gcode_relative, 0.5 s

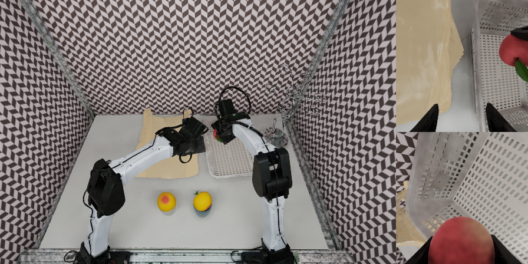R 510 -152 122, 46 15 -87, -69 -57 -46, 64. L 413 -35 149, 52 -21 -83, 6 -96 28, 57. Camera -109 -55 892, 63 1 -78, 0 -100 -1

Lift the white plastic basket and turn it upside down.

T1 G91 G1 X-44.4 Y-43.2 Z20.2 A-0.8 B-0.1 C-3.0 S56.8
T2 G91 G1 X4.4 Y-15.9 Z-3.7 A-1.2 B-0.2 C1.0 S57.2
